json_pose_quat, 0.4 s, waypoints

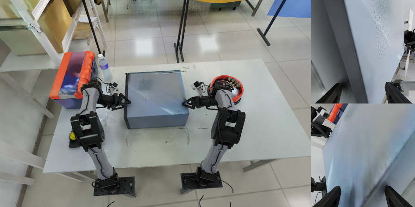R 395 -190 161, 26 85 -46, 52 -52 -68, 68. L 406 161 167, 11 -80 -59, -15 -60 78, 67. Camera -106 10 956, 54 -2 -84, -6 -100 -1
{"right": {"position": [0.395, -0.190, 0.161], "rotation": [0.456, -0.837, -0.175, -0.248], "gripper": 0.068}, "left": {"position": [0.406, 0.161, 0.167], "rotation": [0.443, 0.891, -0.045, 0.082], "gripper": 0.067}}

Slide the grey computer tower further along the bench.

{"right": {"position": [0.401, -0.187, 0.163], "rotation": [0.458, -0.835, -0.176, -0.250], "gripper": 0.067}, "left": {"position": [0.413, 0.157, 0.169], "rotation": [0.461, 0.883, -0.042, 0.080], "gripper": 0.066}}
